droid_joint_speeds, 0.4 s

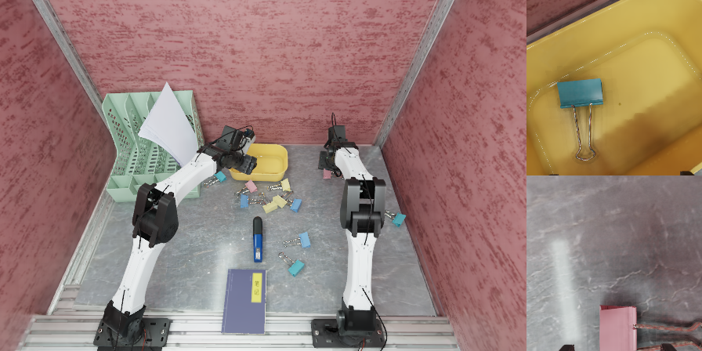R joints -2 137 117 -41 3 7, 580 -328 59, 48 -8 -87, -16 -99 1, 50. L joints -28 139 126 -35 3 2, 554 0 110, 56 -35 -75, -52 -85 1, 68. Camera -117 -64 886, 61 0 -79, 0 -100 0

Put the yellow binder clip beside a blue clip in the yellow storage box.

[0.00, 0.00, -0.01, 0.00, 0.00, 0.00, 0.46, -0.18, -0.14, -0.19, -0.10, -0.05, -0.03, 0.27]
